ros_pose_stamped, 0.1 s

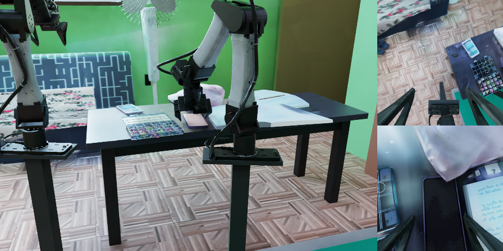R 298 -146 24, 62 1 -79, 13 -99 10, 88. L 273 355 296, 45 -2 -89, 1 -100 3, 92. Camera -906 -213 393, 95 7 -32, 7 -100 0
right_pose: {position: {x: 0.2978, y: -0.1459, z: 0.0236}, orientation: {x: 0.942, y: 0.079, z: 0.324, w: 0.024}}
right_gripper: {position: 0.0880}
left_pose: {position: {x: 0.2730, y: 0.3550, z: 0.2956}, orientation: {x: 0.973, y: 0.009, z: 0.231, w: 0.011}}
left_gripper: {position: 0.0918}

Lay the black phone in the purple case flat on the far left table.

right_pose: {position: {x: 0.2971, y: -0.1488, z: 0.0186}, orientation: {x: 0.944, y: 0.071, z: 0.322, w: 0.031}}
right_gripper: {position: 0.0892}
left_pose: {position: {x: 0.2731, y: 0.3551, z: 0.2956}, orientation: {x: 0.973, y: 0.009, z: 0.231, w: 0.011}}
